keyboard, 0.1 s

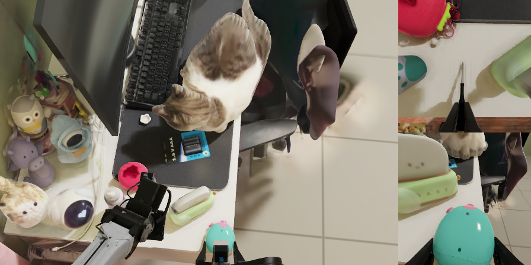R 50 1205 276, 1 32 95, 100 0 -1, 69. L -125 1166 326, 3 95 30, 99 0 -11, 9. Camera 1219, 0 90 44, 100 0 0

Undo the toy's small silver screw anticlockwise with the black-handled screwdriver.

R> x6 L> f4 s1 k1 x3
